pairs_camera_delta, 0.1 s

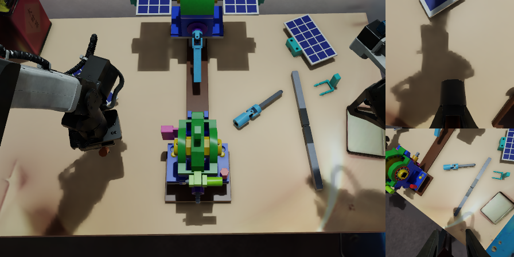R 275 -39 617, -37 11 92, 80 -46 37, 34. L -200 32 851, -1 37 93, 97 -21 9, 18. Camera 856, -1 -41 -91

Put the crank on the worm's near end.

R: position x=+0 y=+0 z=+0 grip=+1 | L: position x=+6 y=-48 z=-62 rotation rx=+0.1 ry=+0.0 rz=+0.0 grip=-17
